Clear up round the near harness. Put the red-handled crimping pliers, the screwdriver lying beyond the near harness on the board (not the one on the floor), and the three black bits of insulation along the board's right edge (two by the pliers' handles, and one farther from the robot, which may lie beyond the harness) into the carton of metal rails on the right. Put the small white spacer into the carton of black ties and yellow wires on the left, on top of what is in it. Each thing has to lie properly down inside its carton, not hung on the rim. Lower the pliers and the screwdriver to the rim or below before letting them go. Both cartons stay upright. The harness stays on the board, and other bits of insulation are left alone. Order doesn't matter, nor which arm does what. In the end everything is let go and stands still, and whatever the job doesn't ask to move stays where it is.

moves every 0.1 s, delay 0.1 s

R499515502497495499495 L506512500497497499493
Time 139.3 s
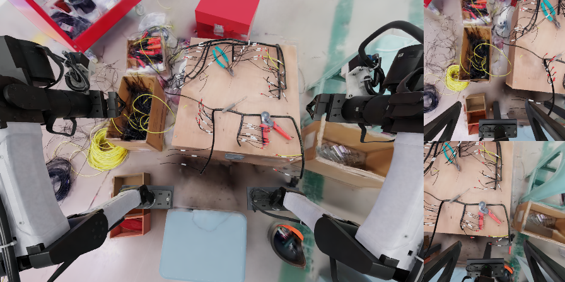C574 R578603303502587549600500496092 L422605309502587549600498501092

R498530504494490498495 L511524500495494499493
R497552507489481495487 L520543499491488498482
R496565509486473494490 L525553498489483497485
R495575509483468493485 L527560496487478497479
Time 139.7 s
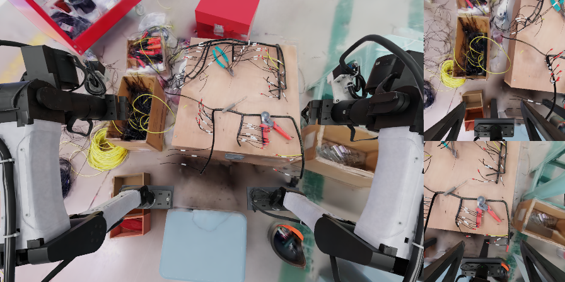C574 R579615304500591541600498505080 L427616310501591541600497504075

R493578510483465493490 L527562497487475497485
R491578510483464492485 L527564498486473497479
R492577510483463492490 L527568499485472497485
R492572514483465492490 L528568498485472497479
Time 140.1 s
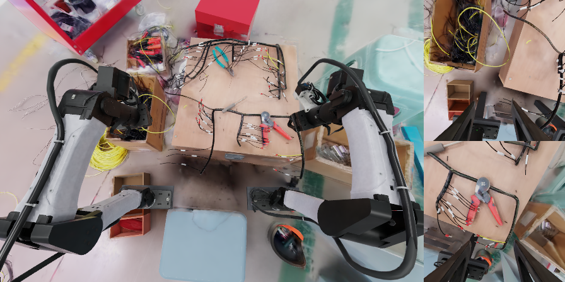C574 R577646308495598517591498540058 L438641309498597524597496525044

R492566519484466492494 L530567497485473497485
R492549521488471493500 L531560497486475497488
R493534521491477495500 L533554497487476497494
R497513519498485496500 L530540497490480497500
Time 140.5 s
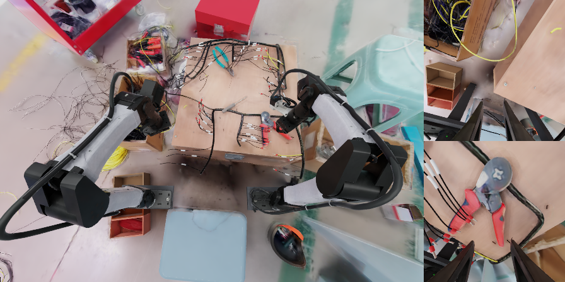C574 R574666311498600495576505565052 L447662309495600507589501545025

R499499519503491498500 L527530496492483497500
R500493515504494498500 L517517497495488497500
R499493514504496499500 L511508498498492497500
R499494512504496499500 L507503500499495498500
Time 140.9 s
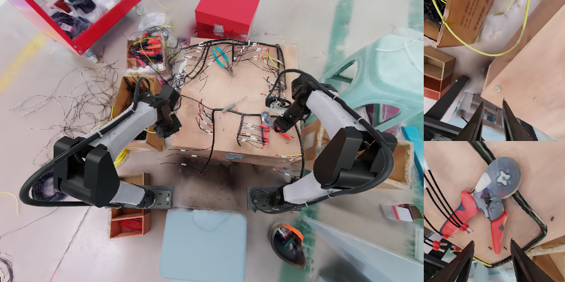C574 R574668313499600495573504568052 L452669307496600500584504555025

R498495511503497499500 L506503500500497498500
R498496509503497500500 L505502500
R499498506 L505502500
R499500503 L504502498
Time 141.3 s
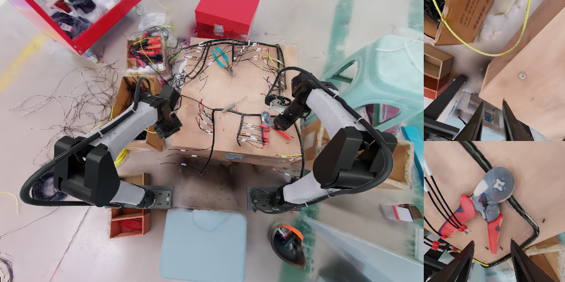C574 R574666315500600497571502570052 L453670308496600501582503557025

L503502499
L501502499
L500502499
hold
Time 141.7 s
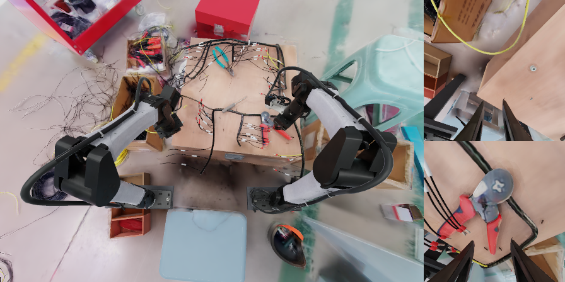C574 R574666316500600498570502571052 L454670308498600500582502558025

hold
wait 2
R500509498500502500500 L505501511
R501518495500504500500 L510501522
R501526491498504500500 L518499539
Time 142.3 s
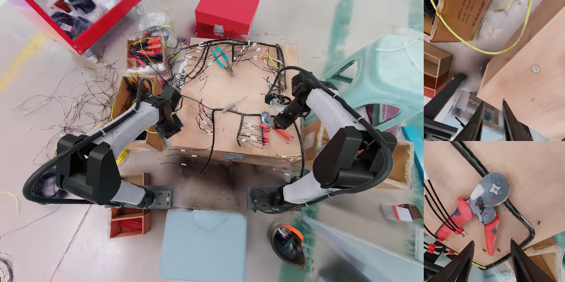C574 R574667318500600501570499571052 L454672308497600498582503558025

R500531484494504501500 L523494549
R500529485494503501500 L521493543
R500526485495503501500 L517493534
R500522485495502501500 L510493520
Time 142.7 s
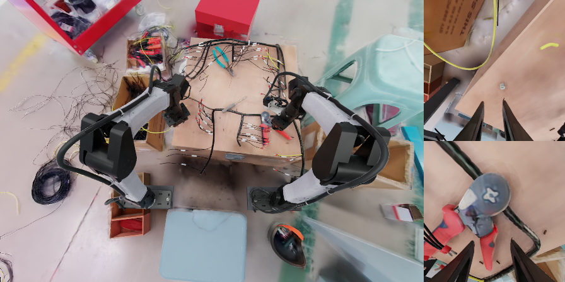C574 R574674318501600502571498570052 L461673323497600499582503557025

R500519485495502501500 L505493512
R500515486495502501500 L502493506
R500511486496502501500 L502493505
R500509486496502500500 L502493505
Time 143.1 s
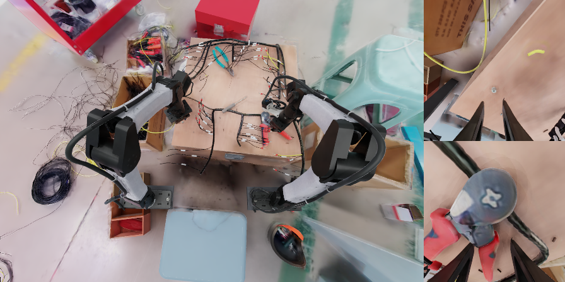C574 R574677318500600501571499570052 L462673324497600500582502557025

R500508486496502500500 L502493505
R500507487496502500500 L502495504
R500507487496502501500 L501497502
R500505490497502500500
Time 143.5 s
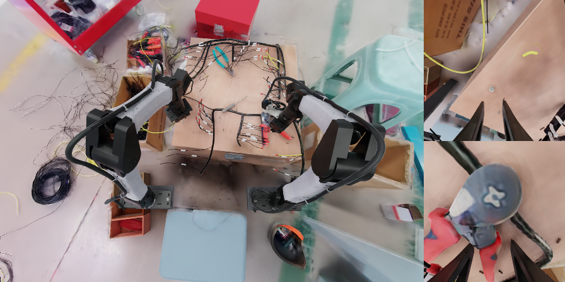C574 R574678317500600500571500570052 L462671325498600501582502558025

R500505490497502500500
R500505490497502500500
R500501490497502500500 L498502498
R500497491497502500500 L496504496
R500498492497502500460 L495508495
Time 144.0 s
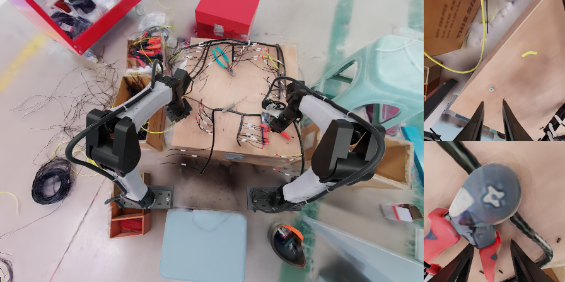C574 R574678317500600500572500570052 L462671326498600501582502558025

R501498494498501500460 L495512494
R501498496499501500470 L496515495
R501498497500501500471 L496517495
R501498497500501500471 L495518494
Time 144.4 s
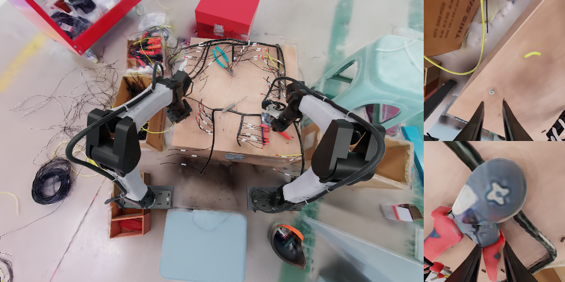C574 R574678316500600499572501569030 L462674325498600502582501558025

R501497496499501500471 L495518494
R501492496 L495518493
R501487497 L495518494
R503484499 L495514494
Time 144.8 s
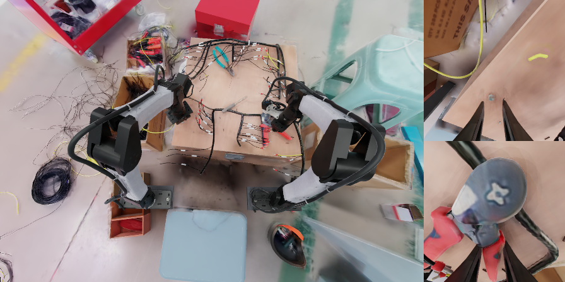C574 R574678314500600496573503568030 L462677325498600502582501558025

R506481504 L495511494
R515479508505500499490 L495508494
R522477512506499499490 L495508494
R532469514507499499490 L495508494
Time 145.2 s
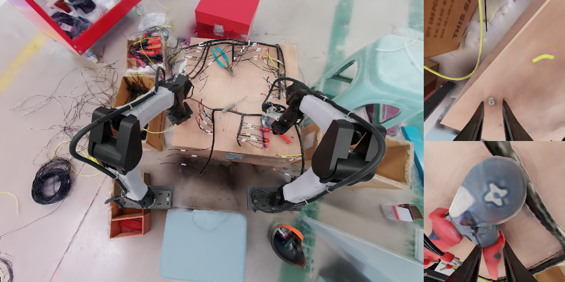C574 R576677311499600491573507568030 L462679325498600501582501558025

R536462517508498499490 L497505496
R527467518509497499490 L498504497
R516475517509497499490 L498504497
R507480514508497499490 L498504497
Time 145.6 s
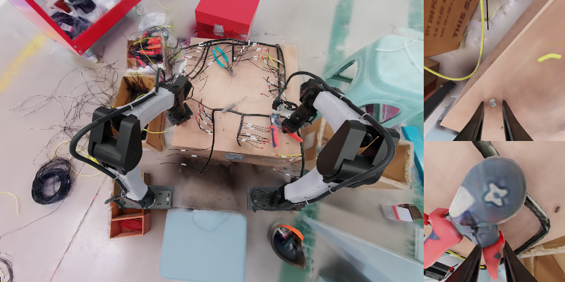C574 R584672312499600491574507567030 L462679324498600501582501558024

R505481514508498499490 L498504497
R505481514508498499490 L498504497
R505481514508498499490 L498504497
R504483512507499499490 L498504496
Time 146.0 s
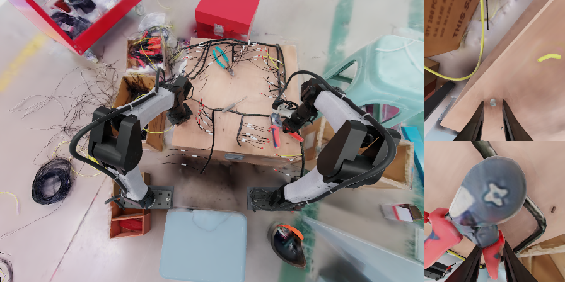C574 R584671312499600493573506569030 L462679324498600501582501558024

R503487508505500499490 L498504496
R501494504 L498504496
L498504497
L498504497
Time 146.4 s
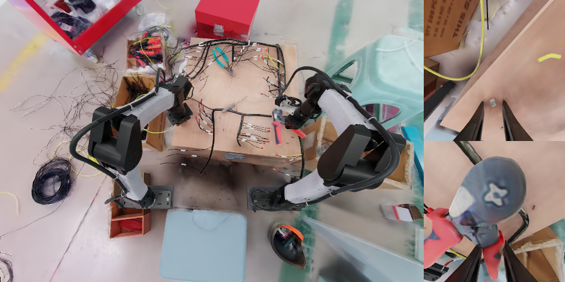C574 R585667315500600498572501569030 L462679324498600501582501558024

L498504497
R511502497501508500490 L499503498499500500476
R523502494502516500490 L500501500499500500476
R540504488503530500490 L499501499498500501493
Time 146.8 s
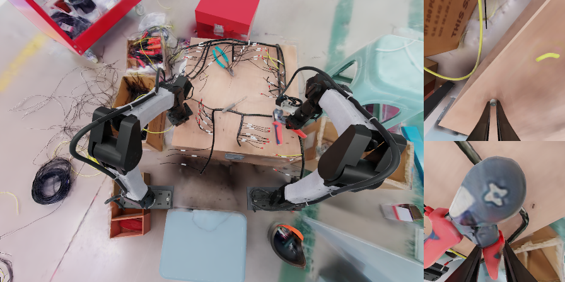C574 R588667314500600498576501565030 L462679325499600501582501558008

R550505484504539499490 L499501499499501501493
R554507480504545499490 L499495501499500501493
R553511476503547500490 L499489500
R552512476503548501490 L499481502
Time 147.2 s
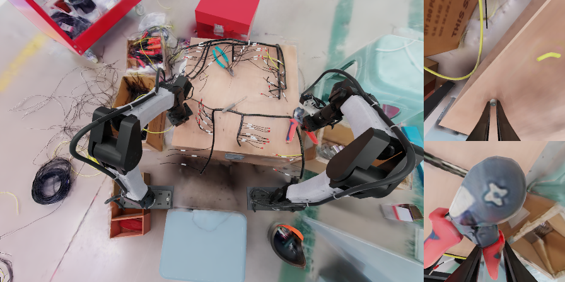C574 R605667312503600505594496533030 L462679324498600500582502558008

R552513476503549501490 L501475507
R553514477502549501490 L502478509503500499493
R554516480503549501490 L502483509504500499493
R557517484503549501490 L501486507504500499493
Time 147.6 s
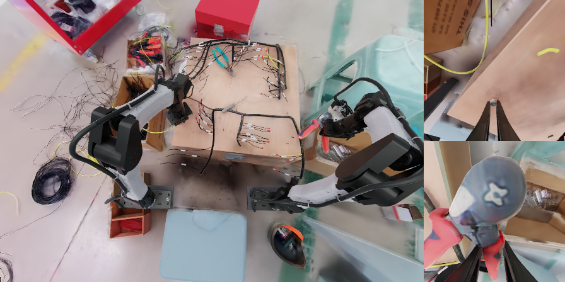C574 R627668303508599508597494477030 L462676323497600497582504557008

R560515486504550500490 L501487507504501499493
R561514486504550499490 L501487507504500499493
R562514485504551499490 L501487506504501499493
R560517485504551499490 L502487506504500499493
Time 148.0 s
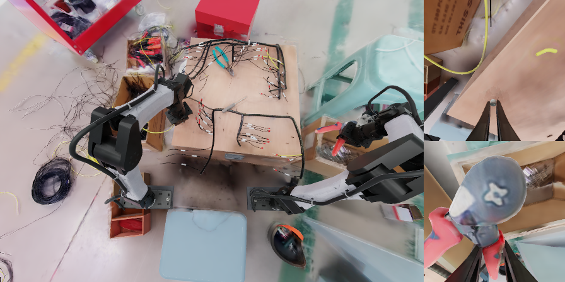C574 R647669298513599509574496433030 L462675324497600497582504558008

R558520485504552499490 L501489505503501500493
R550529487503548499490 L501492504
R545537489503544499490 L500496502
R534553491501530498490
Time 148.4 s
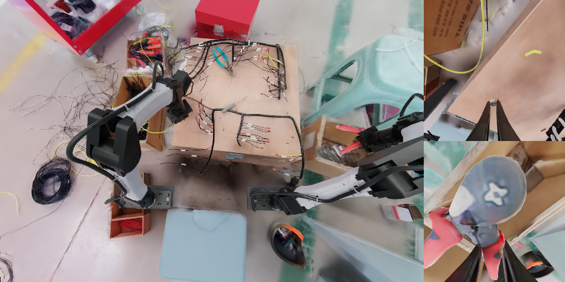C574 R664674294517598507535501406030 L463673325498600500582501558008

R526564492500518497490
R513573492498510498490
R499580490496506501490
R489575487495504504490
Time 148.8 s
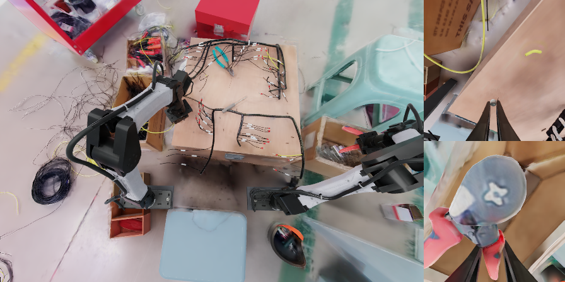C574 R674688296526596510523504403029 L462673325498600500582502557008

R487566486494503504490
R489543488495503503490
R493527490496503501490
R493519490496503501490
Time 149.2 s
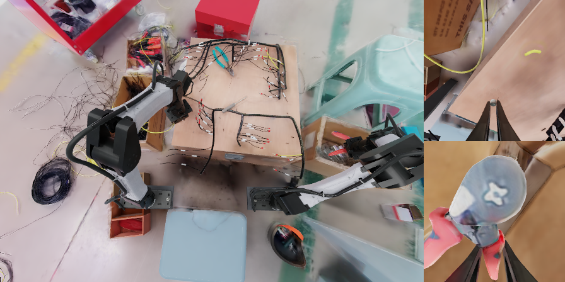C574 R673702295524597509522503403029 L462672325498600500582502557008

R493518490496503501490
R491519489495503502490
R491519489495503502490
R492517490496502502490
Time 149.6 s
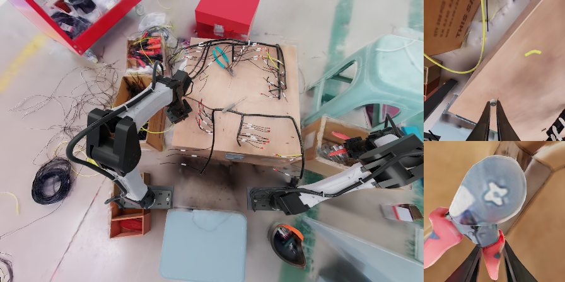C574 R673703294524597508521503402029 L462672325498600500582502557008

R494513494497502502490
R497507497
hold
R501498501
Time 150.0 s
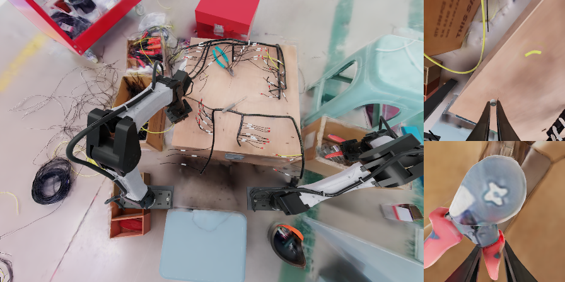C574 R671707292522597504519500402029 L462672325498600500582502557008

R501498501
R501498501
R501498501
R501498501
R501498501
R501498501
R501498501
R501498502
R501498502
R502498502
R502498502
R502498502
R502498502
R502498502
R502498502501499499518 L487501502
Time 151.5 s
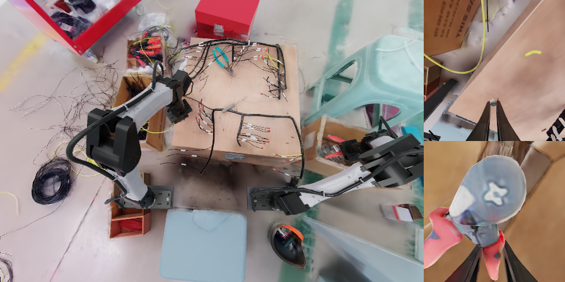C574 R671707292522597504519499402029 L462672325498600500582502557007

R502497502501499499518 L474502504502501500493
R501497501501500499516 L450503507502503501493
R498499499 L434507507502505502493
R494484499499499501500 L425511508502507503493
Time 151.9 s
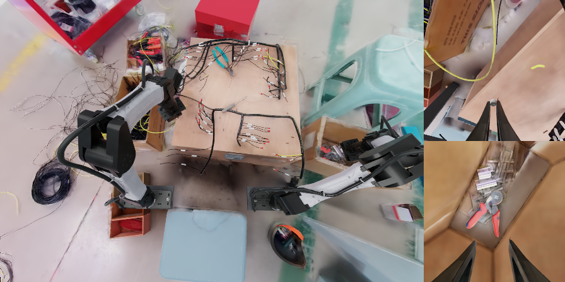C574 R672706292524597505519500402047 L453671328498600503581500558007

R492468500499498502500 L424513506502509504493
R491441502499496502500 L425512505502511504493
R495420506501495500500 L426511505501512504493
R493410511502493498500 L427512505501512503493
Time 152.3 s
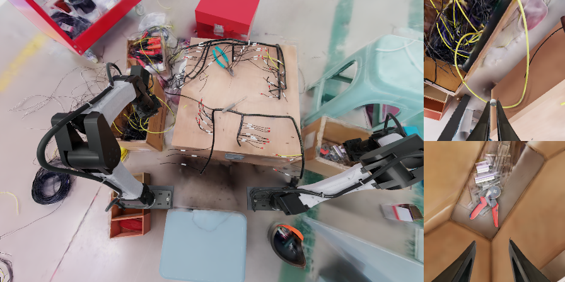C574 R668693290517598501520498402047 L423672333495600509583499556007

R488411514502492498500 L427515507502512503493
R470423518501490501500 L435529510502513503493
R457433522500490502500 L442543510501513502493
R440453528500490503500 L461560504499513501493
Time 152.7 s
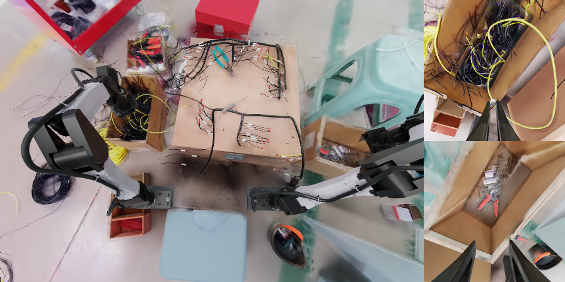C574 R661664293517599502527497404047 L399676337491598516587500550007

R430466531500491503500 L474568501499511500493
R420485530500493504500 L489575494498510500493
R412501524497495506500 L499582486495509498493
R411511521496497507500 L504573482494507497493
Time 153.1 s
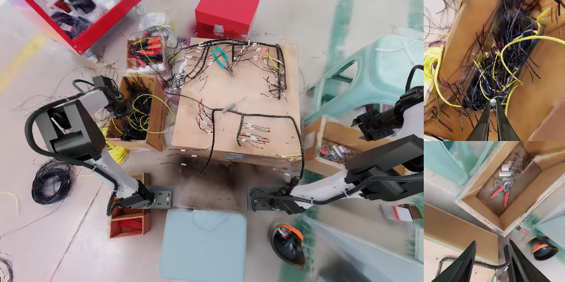C574 R639652306517598506539499408047 L389693342487596523591502542007

R412512520496498507500 L504561482494505496493
R413510518496499506496 L505540484495503496493
R414509516496500506500 L506528486496502496493
R414509516495500505500 L508522486496501496493
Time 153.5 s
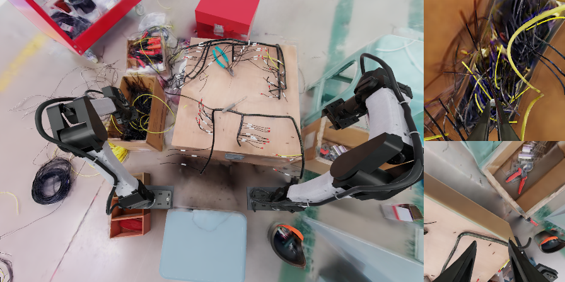C574 R614653315513599506546500411044 L389703340487597522592504539007

R415509515495500505500 L508522487496501496493
R416510515495500505500 L508522486496501496493
R418509517495501504500 L508521486496501496493
R419509521495501504500 L508518487496500496493
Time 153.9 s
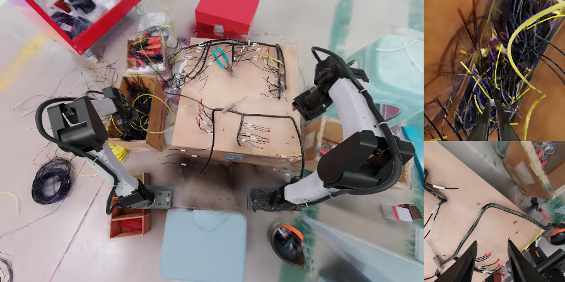C574 R586652323509599505552500415043 L389705340487597521592504538007

R419512524495501504500 L505511493498500497493
R419514522494500504495 L502504499
R419514522494500504495
R420516522494500504500
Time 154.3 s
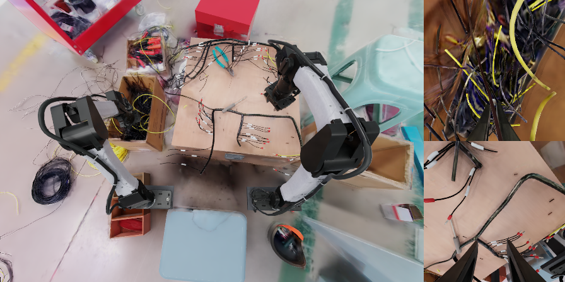C574 R555652334505600505557501418039 L391708337490598519593502538007

R420520522494499504500
R429533518494499503500
R438544514494499502500
R456548506493499501500
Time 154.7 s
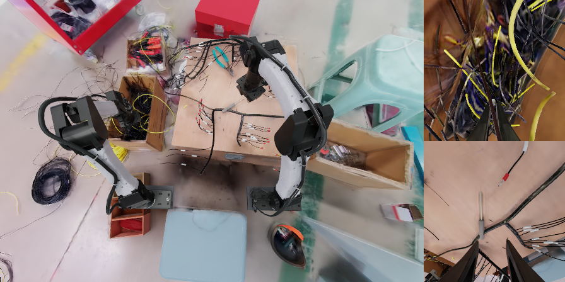C574 R533655342501600505561504421039 L391708337491598519593502538007

R470546502493500501500
R484533499495500500500
R492522498496500500500
R495516496496500499500
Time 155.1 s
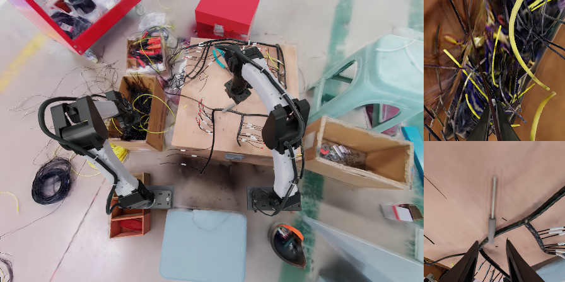C574 R524664345499600502561502421039 L391708337491598519593502538008

R495515495496500499500
R495516495495500499500
R496517494495500499500
R497515494495500499500
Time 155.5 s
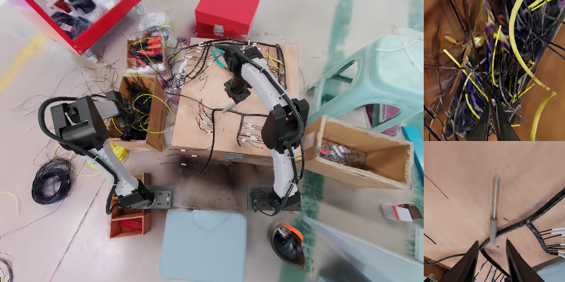C574 R523665345499600501561502421039 L391708337491598519593502538008

R498510494496500499500
R499505496
R500502498
hold
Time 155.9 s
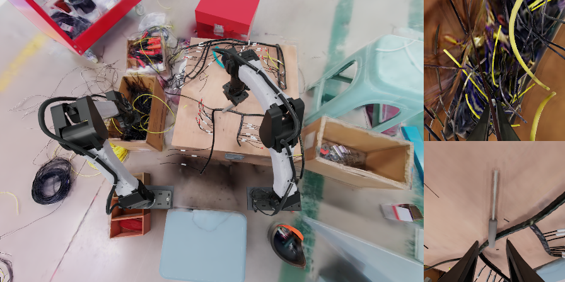C574 R522668344500600499561499421039 L391708337491598519593502538008

hold
hold
hold
hold
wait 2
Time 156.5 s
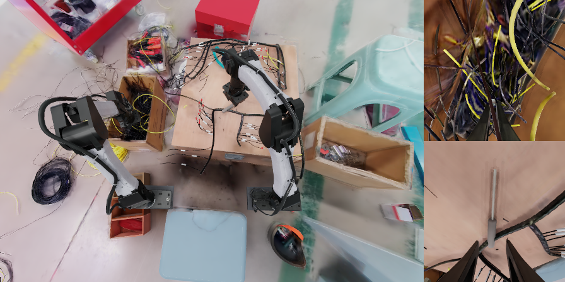C574 R522668344500600499561499421039 L391708337491598519593502538008

hold
hold
R497503498500498500500 L499499500500500500518
R493506496501497500500 L499499500500500500518
R494511495 L500486497500500500519
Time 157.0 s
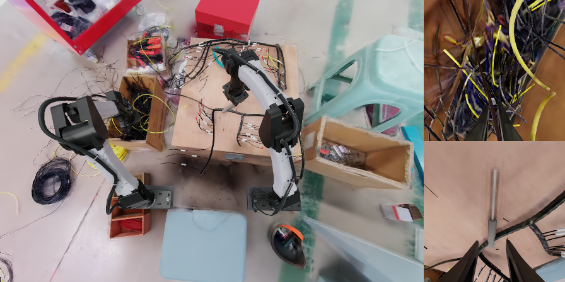C574 R522668344500600499561499421039 L391708337491598519593502538017

R496515494 L502473495500500500507
R500516494 L504449491500500500514
R502518495 L502425495504500501511
R503518494 L500412500507500503515
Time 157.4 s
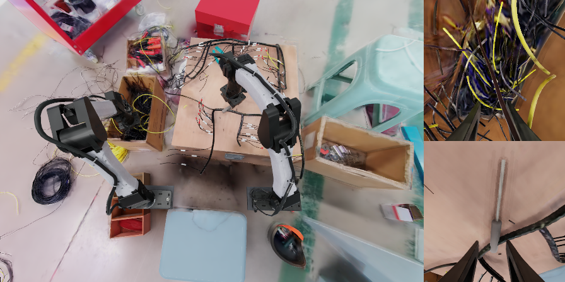C574 R520672344499600500562500422039 L393703332493599513593502538038

R503516494 L501413499507500503511
R503513495 L501432498505500502510
R503511494 L499446504506500502505
R503508495 L497463508506500502500
